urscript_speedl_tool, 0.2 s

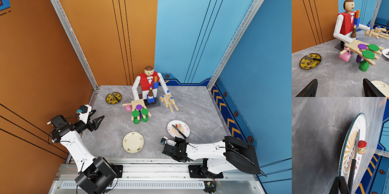R 220 836 313, 19 63 76, 18 -78 60, 5. L -283 601 374, 55 24 80, 82 1 -57, 71. Camera 885, -1 77 64, 100 1 0

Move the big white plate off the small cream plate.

speedl(in_tool([-0.071, 0.038, 0.077, -0.01, -0.25, 0.14]), a=5) # right
rq_move(255) # right
speedl(in_tool([0.000, 0.000, 0.000, 0.00, 0.00, 0.00]), a=5) # left
rq_move(63) # left
